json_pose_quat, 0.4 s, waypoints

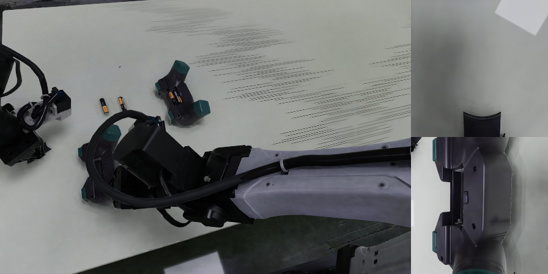R 249 21 61, 38 51 -77, 5 -85 -53, 37. L 379 179 14, 10 -16 -98, -86 -51 -1, 21. Camera 56 -9 562, 46 -24 -86, -25 -96 14
{"right": {"position": [0.249, 0.021, 0.061], "rotation": [0.276, -0.941, 0.032, -0.193], "gripper": 0.037}, "left": {"position": [0.379, 0.179, 0.014], "rotation": [0.045, 0.866, -0.491, 0.085], "gripper": 0.021}}

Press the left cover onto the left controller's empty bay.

{"right": {"gripper": 0.031}, "left": {"position": [0.381, 0.178, 0.034], "rotation": [0.045, 0.866, -0.487, 0.105], "gripper": 0.015}}
